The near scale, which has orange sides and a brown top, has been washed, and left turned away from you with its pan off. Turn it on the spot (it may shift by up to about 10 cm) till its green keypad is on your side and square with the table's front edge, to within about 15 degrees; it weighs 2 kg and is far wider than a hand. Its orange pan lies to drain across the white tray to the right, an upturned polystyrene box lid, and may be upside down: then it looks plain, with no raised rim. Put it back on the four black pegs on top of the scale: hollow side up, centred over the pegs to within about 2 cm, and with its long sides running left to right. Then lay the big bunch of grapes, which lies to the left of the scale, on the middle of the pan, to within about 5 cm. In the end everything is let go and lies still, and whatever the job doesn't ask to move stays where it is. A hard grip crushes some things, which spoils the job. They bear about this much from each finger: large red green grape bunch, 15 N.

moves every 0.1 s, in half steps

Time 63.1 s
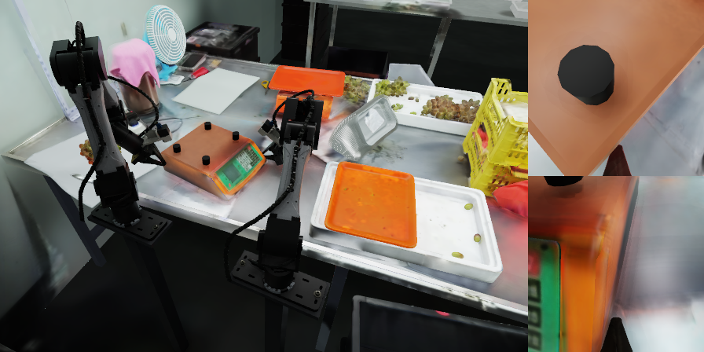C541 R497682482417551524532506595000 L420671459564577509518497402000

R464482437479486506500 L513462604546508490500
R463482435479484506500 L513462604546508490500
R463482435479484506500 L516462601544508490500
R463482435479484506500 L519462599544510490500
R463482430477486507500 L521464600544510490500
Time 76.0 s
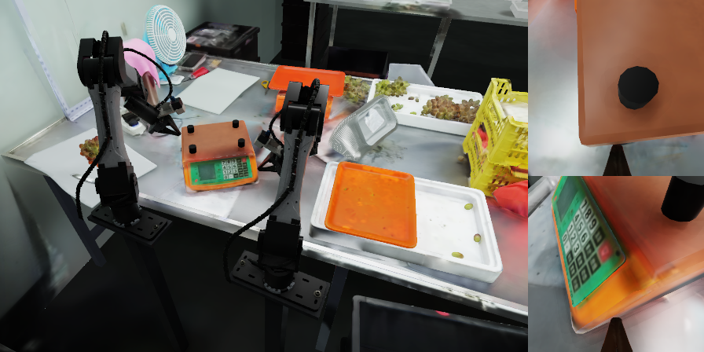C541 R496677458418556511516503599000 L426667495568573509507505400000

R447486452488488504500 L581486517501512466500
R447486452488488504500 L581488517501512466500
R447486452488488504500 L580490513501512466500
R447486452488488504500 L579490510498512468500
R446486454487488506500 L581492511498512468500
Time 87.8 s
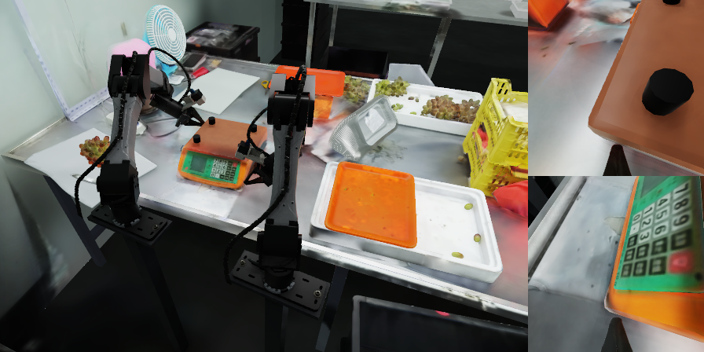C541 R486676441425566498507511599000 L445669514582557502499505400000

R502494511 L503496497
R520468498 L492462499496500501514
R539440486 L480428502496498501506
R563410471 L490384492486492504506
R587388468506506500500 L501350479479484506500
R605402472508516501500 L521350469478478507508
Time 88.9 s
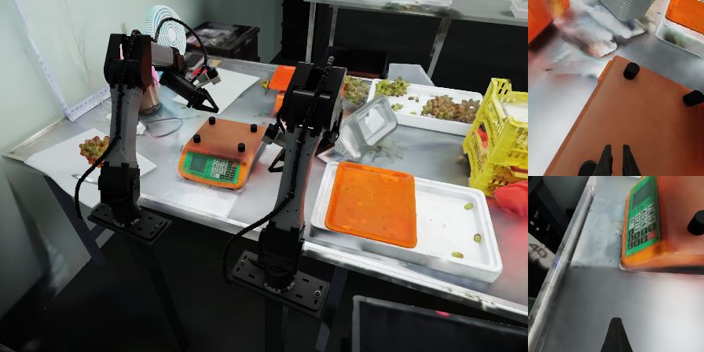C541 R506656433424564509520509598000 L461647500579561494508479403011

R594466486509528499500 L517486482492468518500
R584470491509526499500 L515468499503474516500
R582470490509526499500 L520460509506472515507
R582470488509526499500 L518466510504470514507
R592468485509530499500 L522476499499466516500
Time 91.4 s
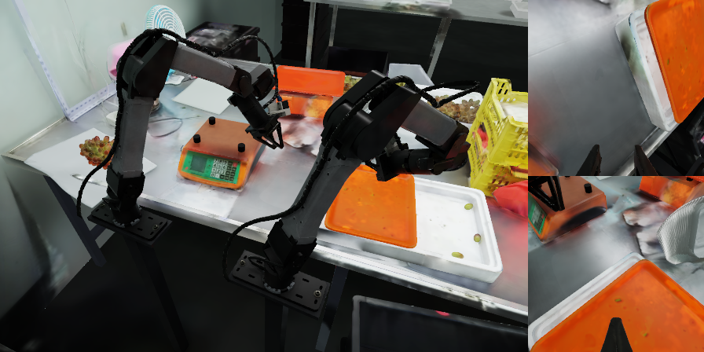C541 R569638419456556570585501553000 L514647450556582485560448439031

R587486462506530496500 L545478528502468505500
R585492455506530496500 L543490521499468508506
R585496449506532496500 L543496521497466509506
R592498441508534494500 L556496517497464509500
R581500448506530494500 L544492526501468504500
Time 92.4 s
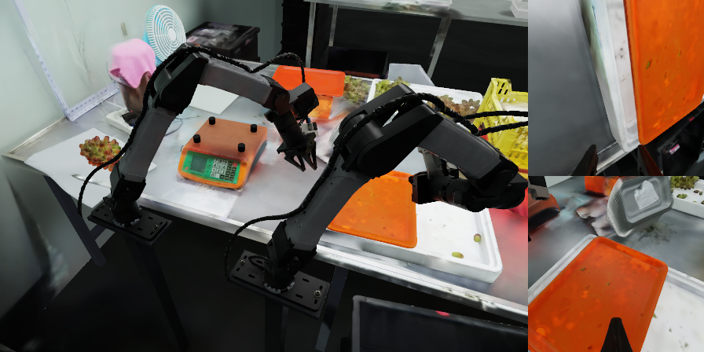C541 R591636401483552584598498521000 L535654431548586479576448460036

R566518430504528499500 L554512529504470501500
R571520421504532499500 L566518525502470501500
R562520430504528499500 L554514533504474499500
R565516427505530498500 L550512532504474499500
R568516424505530498500 L553508535505474498500
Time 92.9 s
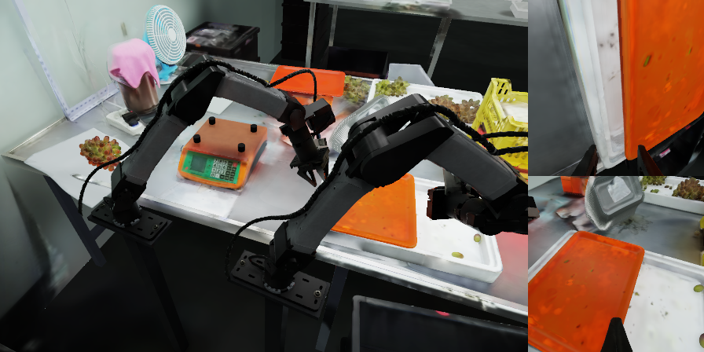C541 R599638391495550587600499506000 L543661423544587477581450469036

R574520413504534499500 L562510534505474498500
R563518428503528499500 L547504541508476496500
R566514425503528497500 L527498550510480497500
R568508426504528495500 L512486563512482496500
R571510421504530495500 L512482570515484494500
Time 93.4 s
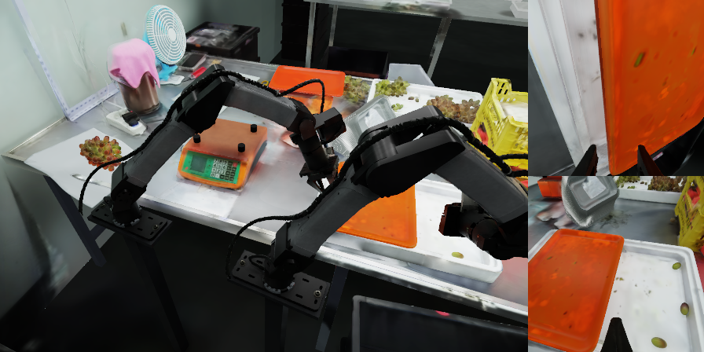C541 R606640382505548588600502493000 L549664419544587476583451473036

R571508423502528494500 L512482570515484493500
R564506429503526492500 L512480570515484493500
R559504440503522492500 L510484563513486494500
R553504444503520492500 L511484548511490493500
R548504447500518494500 L510490527506496494500
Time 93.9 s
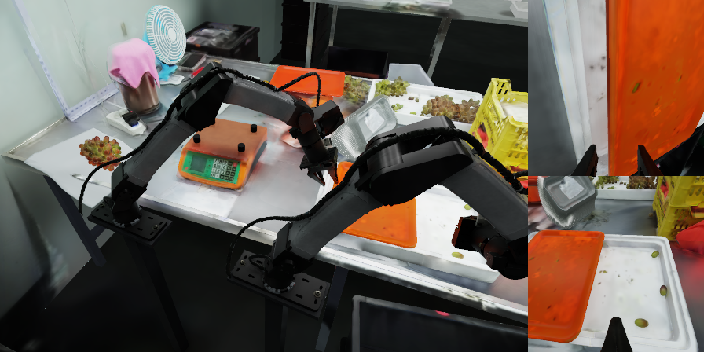C541 R613641373516546587598503480000 L550662427547587484584451476036

R545504448500516494500 L505496504
R544502452501514492500 L502498494
R542502451501514492500 L500500494
R540504452499514491500 L500500494
R540504452498514493500 L498502495
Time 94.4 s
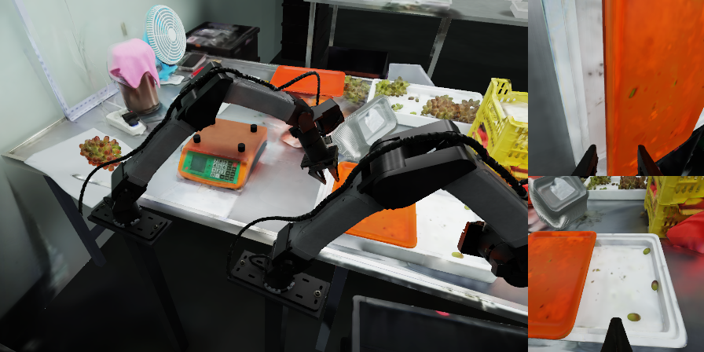C541 R616642370520545587597504476000 L551662428548586485583450476036

R536502457498512493500 L498502495
R533502460498510493500 L497502497
R529502464498510493500 L497502497
R529502464499508491500 L497502497
R527504463499508491500 L498502495
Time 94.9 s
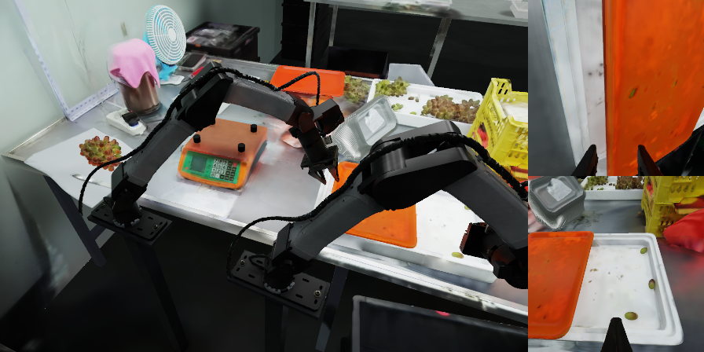C541 R617642369521545587597504474000 L550662428548586485583450476036

R527504463498508493500 L497502497
R523502470498508493500
R514500484498504493500
R506500496 L501496498
L501496498
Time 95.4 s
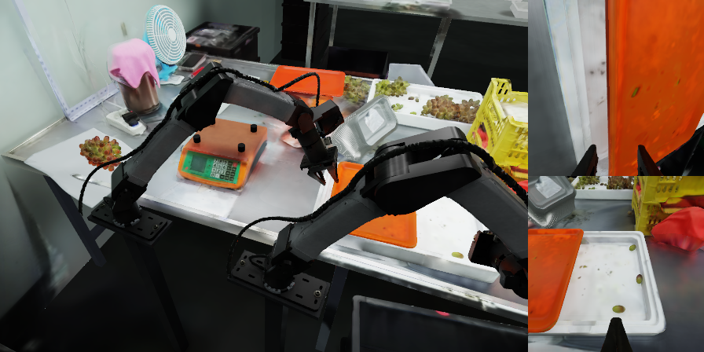C541 R620642365526545585596500471000 L550662428547587484583450476036

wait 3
L510506497
L518516491
L525524489500502500500
L532532488
L532538488499500497500
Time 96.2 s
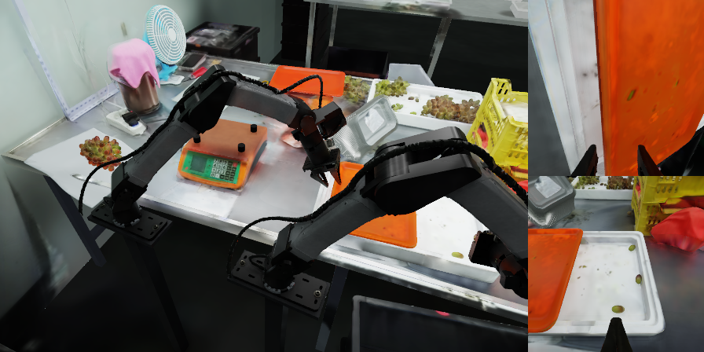C541 R620642365526545585596500471000 L552664427548586484583449475036

L525540489498500495500
L526532492497498490500
L528532493496498488500
L529532491493498485500
L532532488491498482500
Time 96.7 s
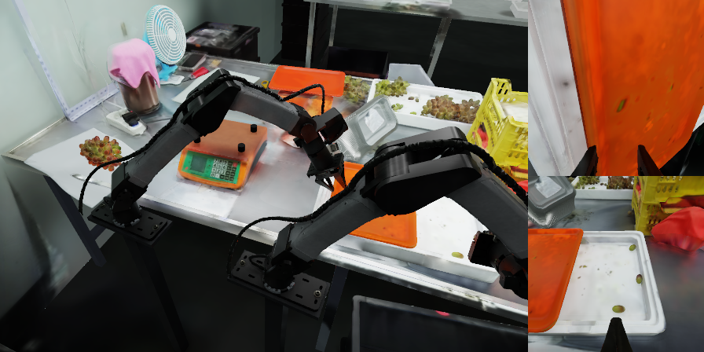C541 R620642365526545585596500471000 L557667426555582483578443475036

L534528486490498480500
L535524484489498477500
L527522488490498480486
L516522491491498482486
L510518495491498482481
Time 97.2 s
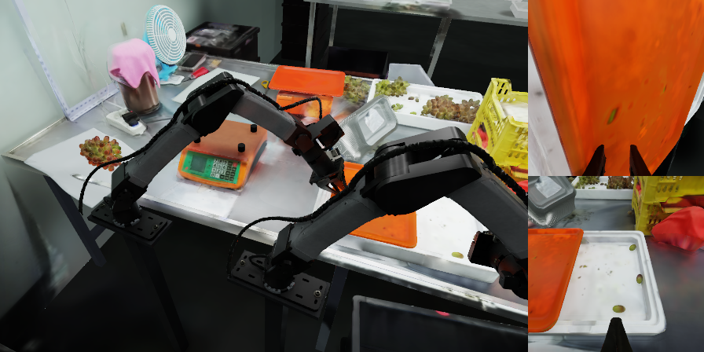C541 R620642365526545585596500471000 L560670424564574479571433478021

L507512498493498483488
L504508501493498489482
L503504499496498494488
L504498501
L505496504
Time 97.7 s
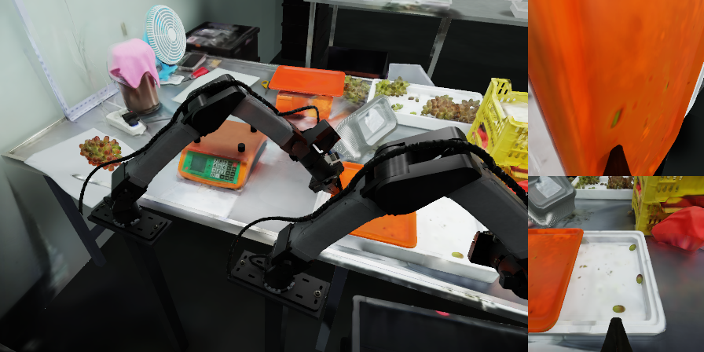C541 R620642365526545585596500471000 L560672422567570477567429479000

L505496504
L503498503
L503486503496498488500
L502476501493498478500
L504456501489500471500
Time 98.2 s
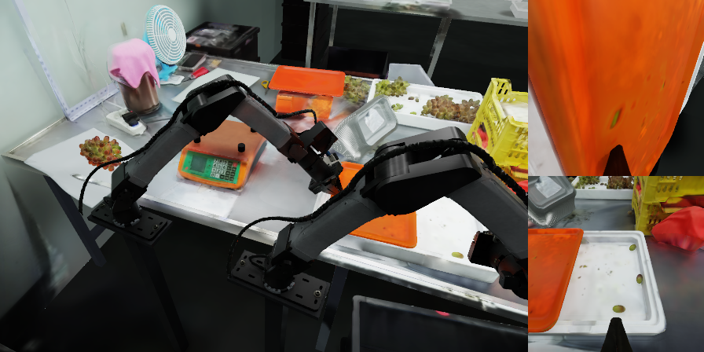C541 R620642365526545585596500471000 L560672422571566476563425482000

L508436503489500464500
L511412506491500465500
L515388505495500465500
L514362509498500468500
L505352510499500472500
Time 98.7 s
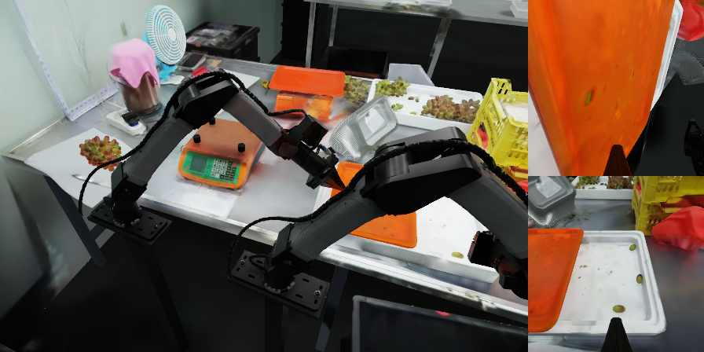C541 R620642365526545585596500471000 L559664422579555473554416488000

L494354513501500479500
L483364513501500485500
L478382509499500491500
L473396505
L477436500
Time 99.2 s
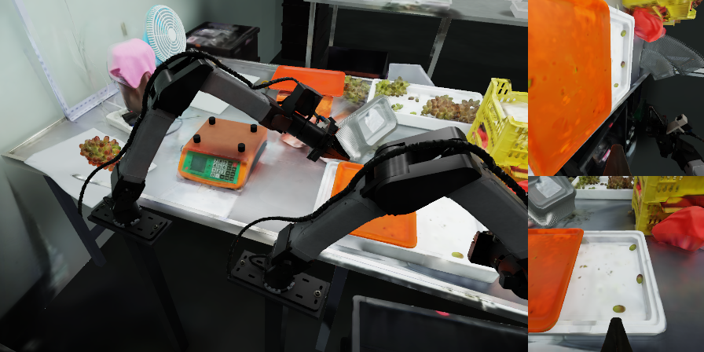C541 R620642365526545585596500471000 L558637425585545473543411487000

L484466499
L492484499
L496488501
L497486501
L499482502
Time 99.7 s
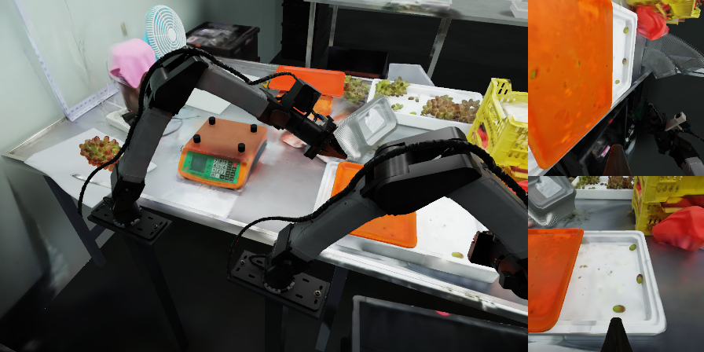C541 R620642365526545585596500471000 L556636424584547472546412489000

L501480503
L503478503
L505480504
L504486501
L502496501
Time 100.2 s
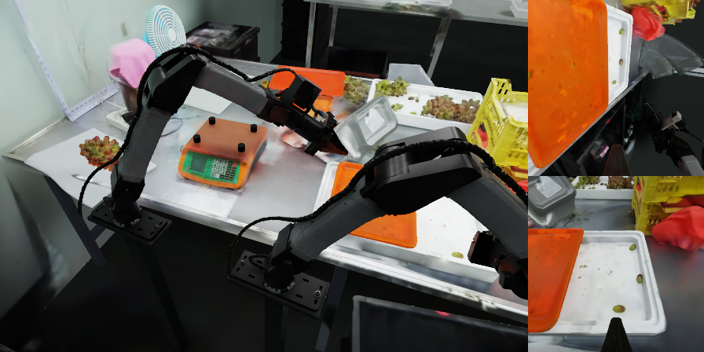C541 R620642365526545585596500471000 L556633425585546472544411488000

hold
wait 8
L497518501504500512514
L495532502509500524509
L492548504512500538515
L488568504515500549507
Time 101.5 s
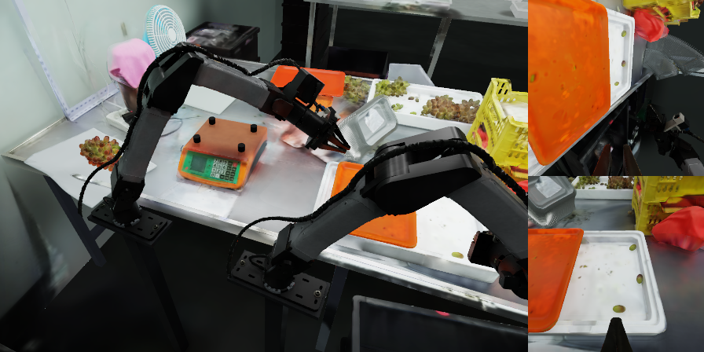C541 R620642365526545585596500471000 L557631426582551475548414484014

L479598506515498562515
L471626499513498572510
L464634494514498577515
L458628494514498577510
L453622496515498575515
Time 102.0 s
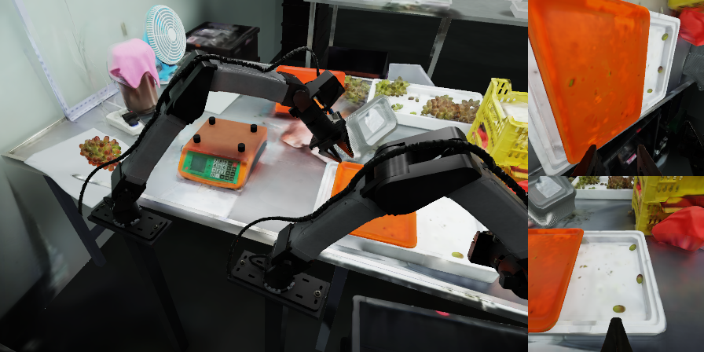C541 R620642365526545585596500471000 L557641427563575481571434476038

L450616498516498575510
L457620496512498563508
L461624491509498554500
L460608488504498544500
L472594490502498532500
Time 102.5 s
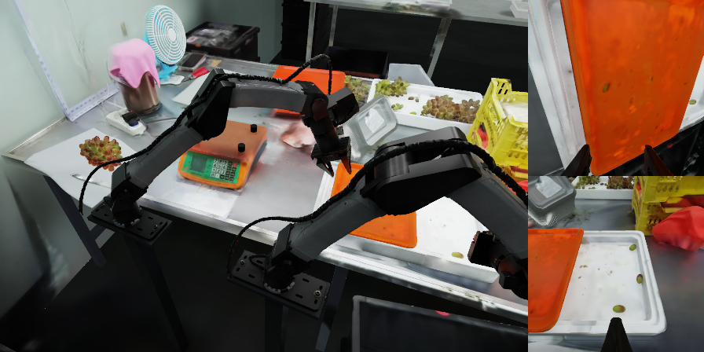C541 R620642365526545585596500471000 L556654427543589486585454473047

L484580492503498522500
L487566494502498518500
L490564492501498515500
L494566492501498515500
L496566492502498513500
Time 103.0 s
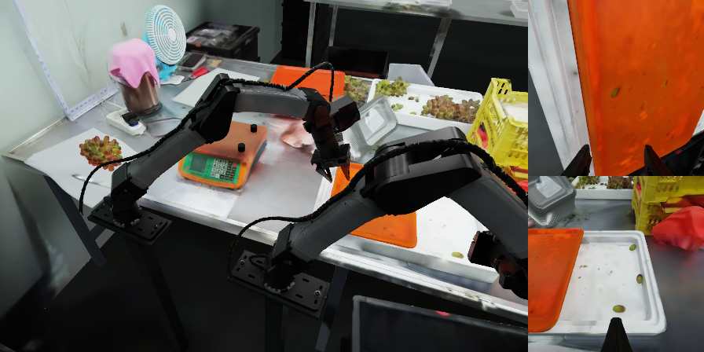C541 R620642365526545585596500471000 L556659426541590487586457473047

L498566493502498513500
L494562492500498513500
L496560492500498513500
L496558494500498513500
L496558492501496511500
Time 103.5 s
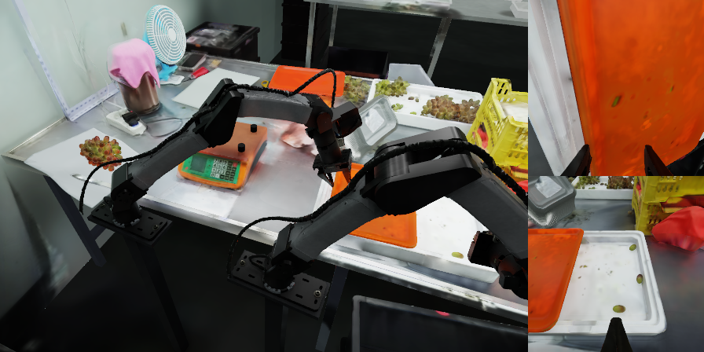C541 R620642365526545585596500471000 L558663426540591487586457472047

L492554491500496513500
L488550492500496513500
L484552492499498515500
L484552492501496515500
L483552494501496515500
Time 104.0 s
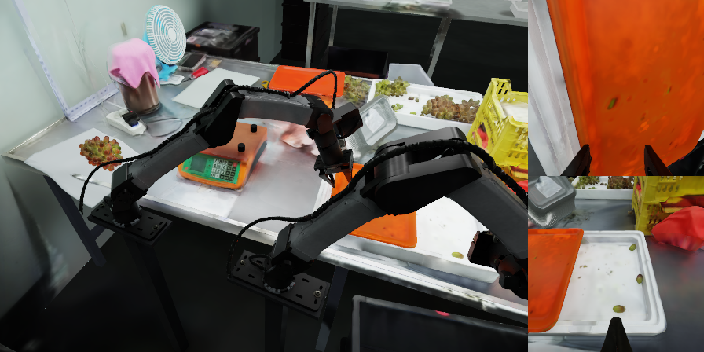C541 R620642365526545585596500471000 L558664426541590487586457472048

L483552494499496515500
L483546494499498515500
L487532495499498510500
L489522496499498508500
L489520496499500508500
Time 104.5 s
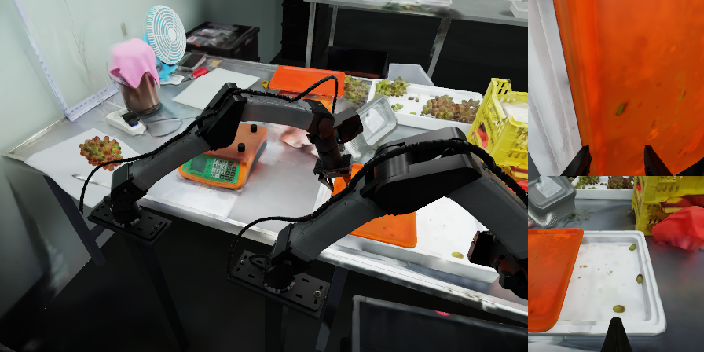C541 R620642365526545585596500471000 L558667426539591488587459473048

L488520498499500508500
L489520496497500508500
L489520496498500506500
L491518497
L491518497
L489518496498500506500
L489518496
L489518496
L491518497
L491518497
L491518497
L491518497
L491516497
L485510499
L480500502
L474500502
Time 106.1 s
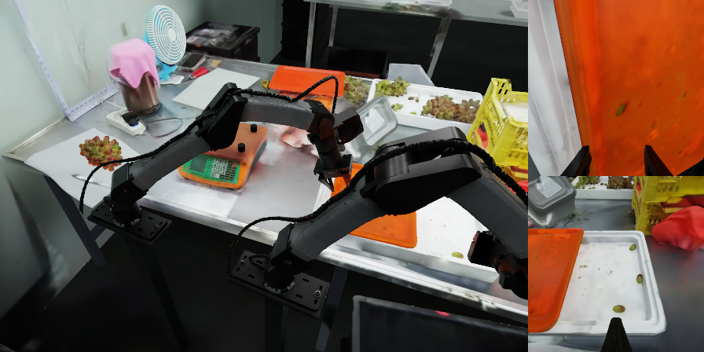C541 R620642365526545585596500471000 L558667426539591488587459473048

L469498504
L469498504498500506500
L472500501497500508500
L475508498497502509500
L478514497497502509500
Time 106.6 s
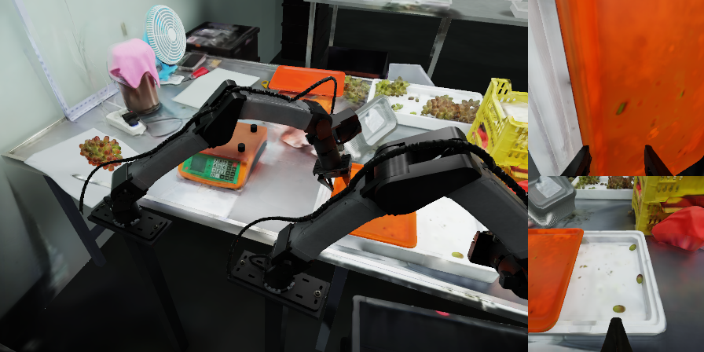C541 R620642365526545585596500471000 L558667425540591489586458472048

L477514499497500509500
L480520497497500509500
L482524498497500509500
L482528498497500509500
L484532499497500509500
L485538499497500509500
L487538502497500509500
L487538502497500509500
L485538501497500508500
L485538501497500508500
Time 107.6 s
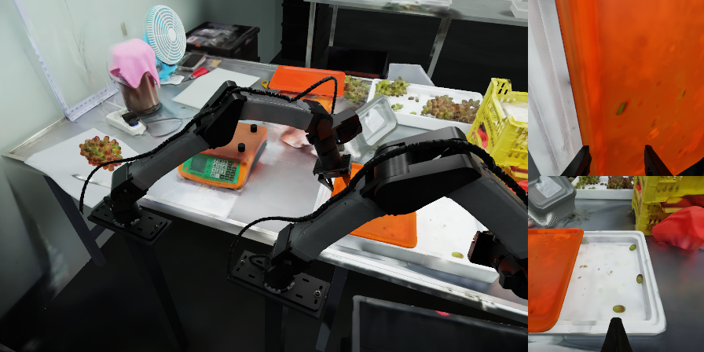C541 R620642365526545585596500471000 L558667425540591489587459472048

L483538500497500509500
L483538500497500509500
L483538500497500509500
L485538501497500508500
L485538501497500508500
L485538501497500508500
L483538500497500509500
L483538500497500509500
L483538500497500509500
L485538501497500508500
L500500500500500500500
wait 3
R497504514498498512514 L490482503
R493510527496498524508 L481462506
R490516541493498538509 L470454509496500486500
R488522555493498546500 L458446511491500476500
R484532558494498555510 L454440512488502462500
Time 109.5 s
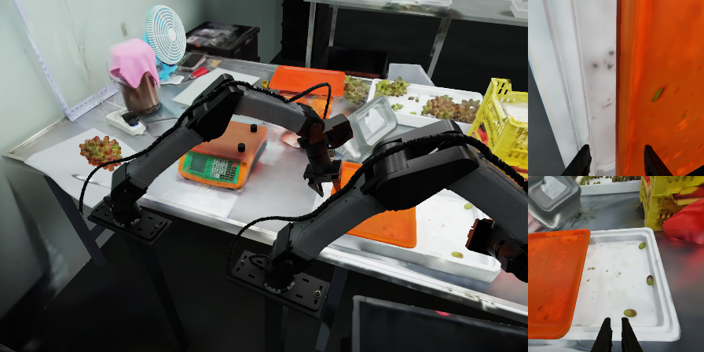C541 R618641371518550584596511473012 L550670423538591485587459474047

R481544555494500561507 L490406530487502439500
R480554552493500565511 L491396539487500432500
R476554551493500565507 L493394540489500428500
R476550553491500564511 L495392539491500427500
R473548554491500564507 L494392536491500427500
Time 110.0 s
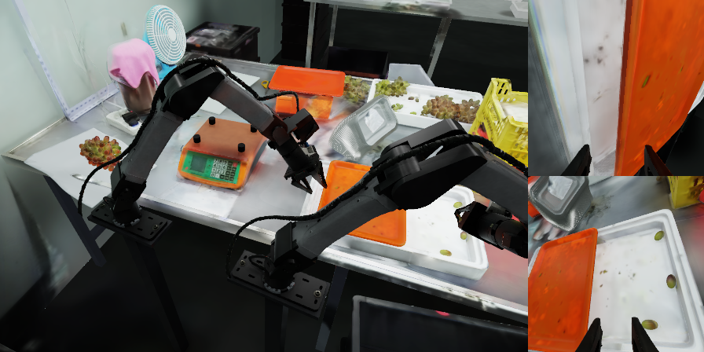C541 R616645382499557582588539474029 L540667426561575475573434483047

R473546554491500564510 L497390535492500430500
R471548554490500566507 L500390532494502432500
R469550553490500566510 L517388525500504443500
R467552552490500566506 L540372520508506446500
R471544535491502552505 L551364517512508451500
